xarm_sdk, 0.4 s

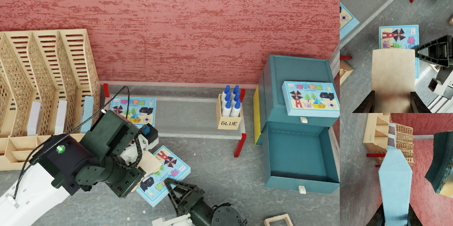R 300 -25 157, 69 72 -5, 4 4 100, 26. L 289 62 250, 33 -31 -89, -70 -71 -1, 47. Camera -22 -14 925, 58 -1 -82, 2 -100 2
right.set_servo_cartesian([299.8, -25.4, 156.8, 93.1, 0.2, 135.9])
right.set_gripper_position(236)
left.set_servo_cartesian([289.0, 61.8, 250.3, -179.4, -26.9, -44.7])
left.set_gripper_position(430)

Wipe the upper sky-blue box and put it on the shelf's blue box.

right.set_servo_cartesian([300.1, -27.9, 176.8, 89.6, 0.3, 135.8])
right.set_gripper_position(0)
left.set_servo_cartesian([290.4, 65.3, 250.2, -177.9, -26.8, -45.3])
left.set_gripper_position(54)
